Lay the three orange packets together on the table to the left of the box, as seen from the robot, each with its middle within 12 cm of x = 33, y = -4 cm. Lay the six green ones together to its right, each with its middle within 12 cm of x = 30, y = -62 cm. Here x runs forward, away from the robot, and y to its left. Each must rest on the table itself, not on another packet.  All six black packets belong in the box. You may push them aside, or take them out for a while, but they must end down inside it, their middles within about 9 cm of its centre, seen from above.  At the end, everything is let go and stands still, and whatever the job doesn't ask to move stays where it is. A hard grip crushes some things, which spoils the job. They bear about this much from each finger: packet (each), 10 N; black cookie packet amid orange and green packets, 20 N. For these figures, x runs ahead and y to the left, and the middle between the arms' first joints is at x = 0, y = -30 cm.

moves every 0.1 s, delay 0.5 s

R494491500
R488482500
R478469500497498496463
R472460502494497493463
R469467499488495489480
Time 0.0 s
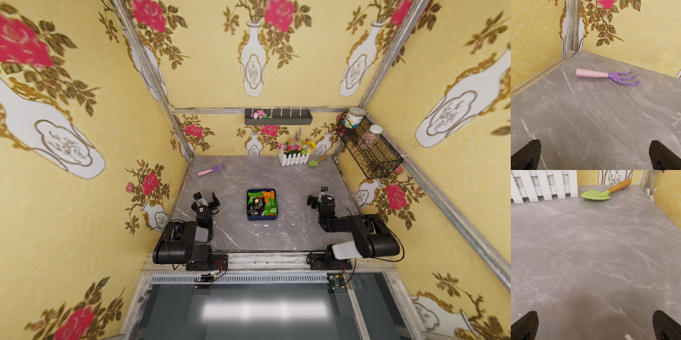C550 R594707373517543589599495484094 L423694367472518594593484531094

R471483493481494485500
R473499488477493482500
R475504487476492481500
R476505489478490480500
R477506490479489480500
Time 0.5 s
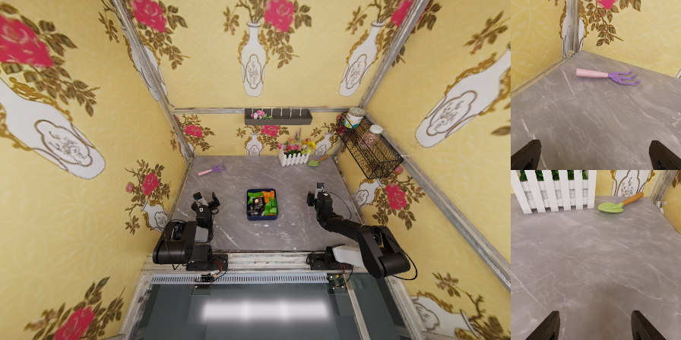C550 R583694375511543590599492492057 L423694367472518594593484531094

R477506490480487481500
R476503491481486482500
R476502493482485484500
R476501493482484484500
R475502492482482486500
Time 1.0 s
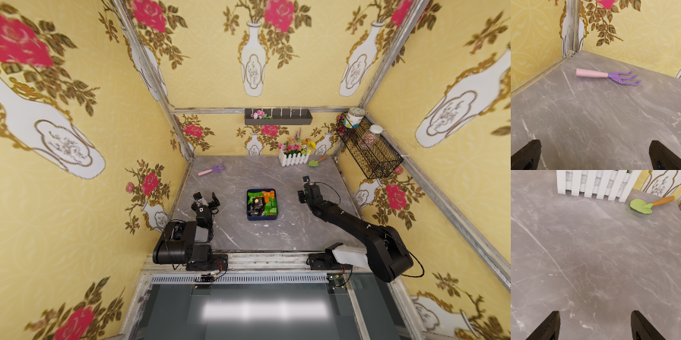C550 R569693373508562578596474511057 L423694367472518594593484531094

R473502491482480487500
R472503490482479488500
R472503490482478489500
R471502490482478490500
R471502490482477491500
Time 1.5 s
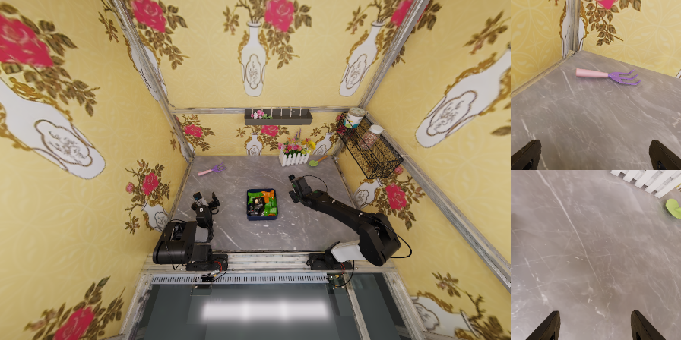C550 R558693373507576564586463535057 L423694367472518594593484531094

R471502489482476492500
R471502488482475492500
R471503487482475493500
R470502487482474494500
R470503486482474495500
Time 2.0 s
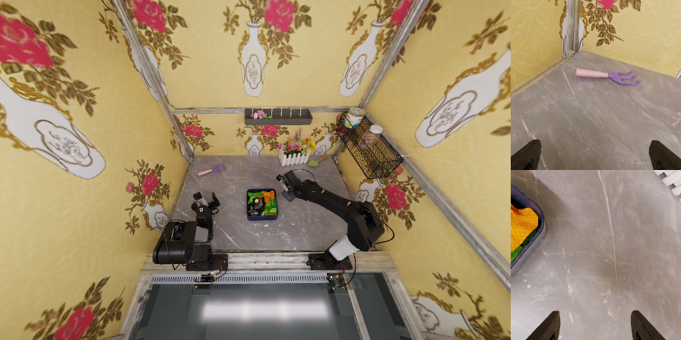C550 R546693373502587549569463562057 L423694367472518594593484531094

R470502486483474495500
R469502484483473496500
R468502484483473497500
R467503483483473498500
R467504483482473499500
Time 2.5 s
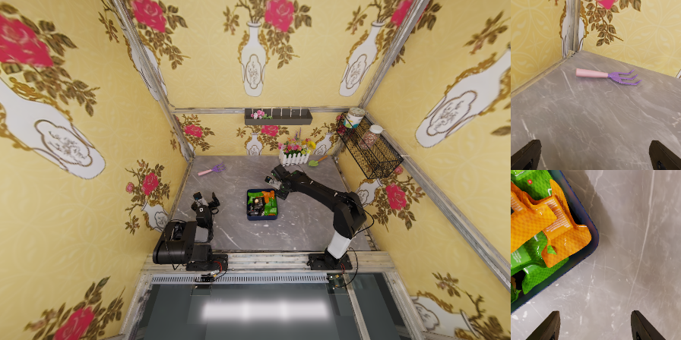C550 R534693373496594533546472584057 L423694367472518594593484531094

R466506482482473500500
R468506481483474500500
R476506480486479500500
R482508479488483500500
R487508481489487500500
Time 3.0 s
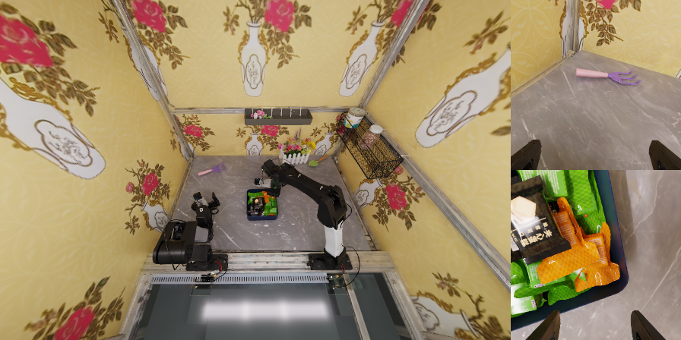C550 R520694373490598516518486597057 L423694367472518594593484531094

R487508485491490500500
R488509487492492500500
R490508487493493499500
R491507487493493499500
R492505488494494500500
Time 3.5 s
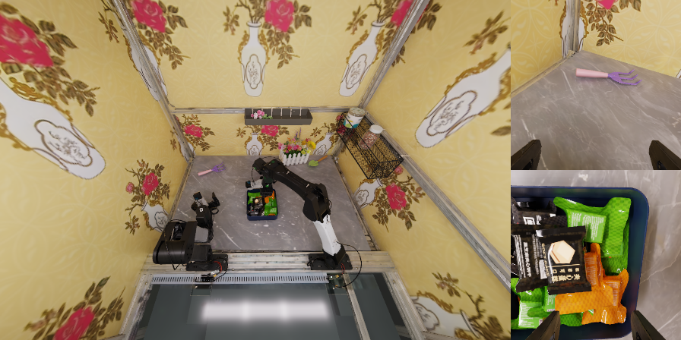C550 R508696372486599503495497600057 L423694367472518594593484531094

R492506488493494500500
R493506488493495500500
R494505489494496499500
R498505488494496499500
R500503489495497499500
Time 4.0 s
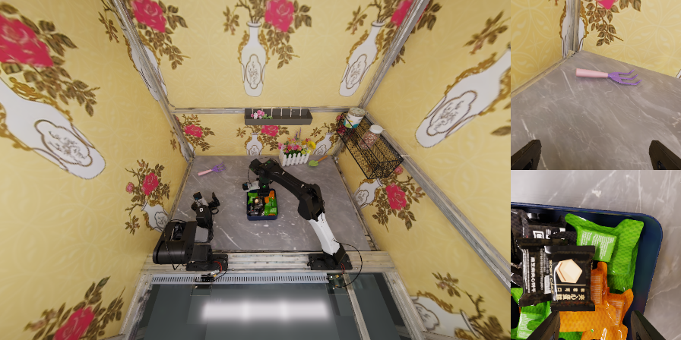C550 R504698371485599499489500599057 L423694367472518594593484531094

R500502489495497499500
R500502490495498499500
R500502490495498499500
R500502491496498499500
R500502493497498499500
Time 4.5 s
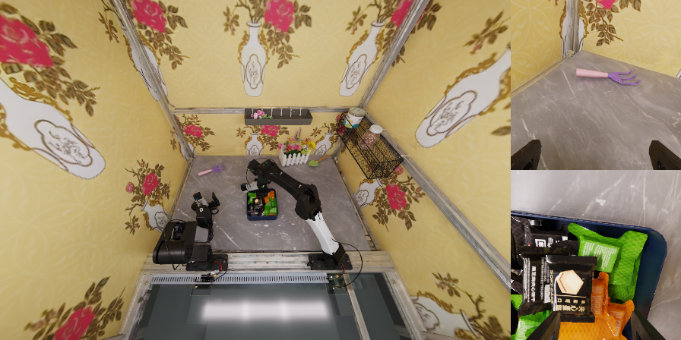C550 R502699371485599497486501599057 L423694367472518594593484531094

R500501496
hold
hold
hold
hold
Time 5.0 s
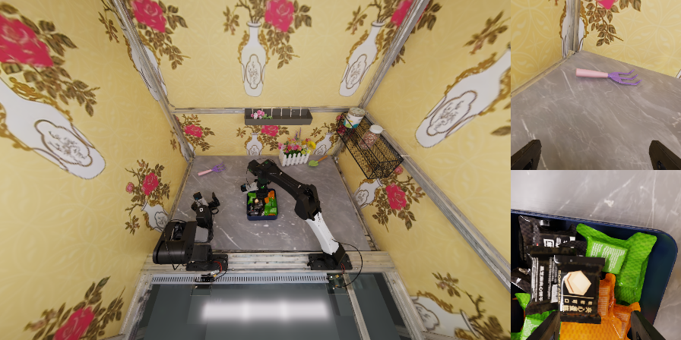C550 R502700369486599493484505599057 L423694367472518594593484531094

R500502500501502500500
R501504498
R501506497501503500500
R501503496502504501500
R499497498504505503500
R498490500505504504500
R496485502506504505500
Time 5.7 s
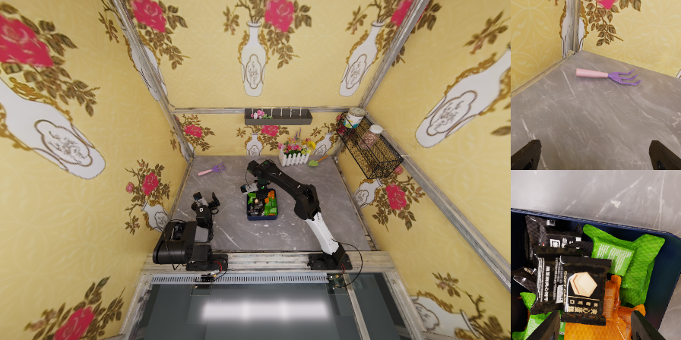C550 R502701368486599491484507598057 L423694367472518594593484531094

R496485502506504505500
R498487501505504504500
R498489500505504503500
R498491500505504503500
R499493501504503503500
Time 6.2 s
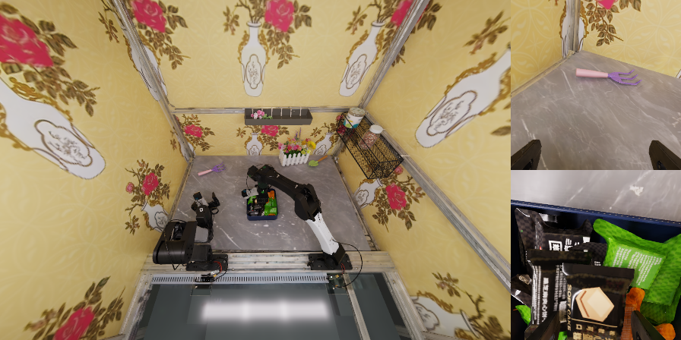C550 R503708365489599488486510599057 L423694367472518594593484531094

R499494501504502503500
R499495502504502502500
R499496501504502502500
R500496502503502502500
R500497501503502501500
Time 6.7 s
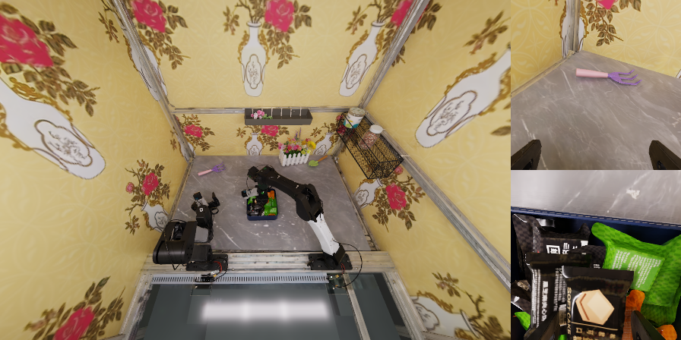C550 R503709364487599490488508599057 L423694367472518594593484531094

R500498501503502501500
R501500500503502501500
R500500500500500500500
R500500500
hold
